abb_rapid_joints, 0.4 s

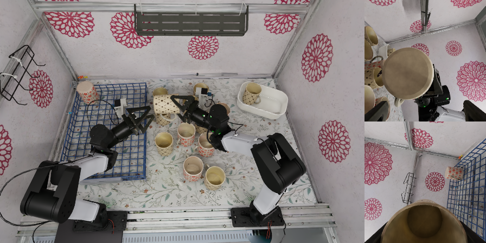R joints 30 102 50 55 -26 82, 390 9 248, 55 83 7, 18 -4 -98, 77. L joints -13 86 28 70 42 -87, 336 106 257, 55 -82 15, -25 1 97, 91. Camera -104 0 913, 52 -2 -85, -3 -100 1
T_ROB_R: MoveAbsJ [30.2,101.6,50.4,55.0,-26.0,81.9], vmax, fine, tool0;
T_ROB_R: g_MoveTo 77.0;
T_ROB_L: MoveAbsJ [-12.8,85.7,27.6,69.6,42.1,-86.9], vmax, fine, tool0;
T_ROB_L: g_MoveTo 90.6;

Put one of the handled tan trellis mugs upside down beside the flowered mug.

T_ROB_R: MoveAbsJ [30.0,100.8,50.2,57.8,-26.1,81.8], vmax, fine, tool0;
T_ROB_R: g_MoveTo 35.9;
T_ROB_L: MoveAbsJ [-12.9,85.7,27.5,68.9,41.7,-86.6], vmax, fine, tool0;
T_ROB_L: g_MoveTo 91.8;
